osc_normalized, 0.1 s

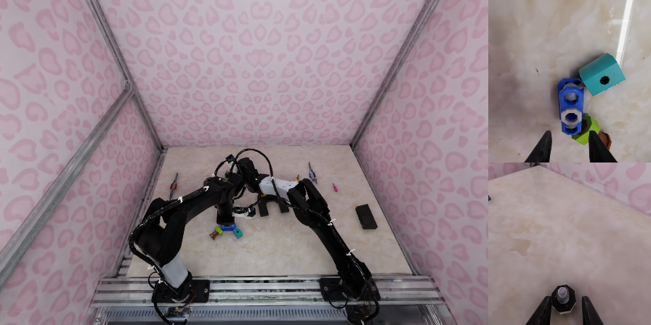R 516 147 45, 62 61 -49, 70 -71 0, 27. L 243 144 68, -1 0 -100, -100 -1 1, 35. Camera -133 67 872, 66 0 -75, -1 -100 -1

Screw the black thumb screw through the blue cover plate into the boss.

[0.012, 0.013, -0.009, 0.000, 0.000, 0.000, 0.42, 0.000, 0.000, 0.000, 0.000, 0.000, 0.000, 0.23]
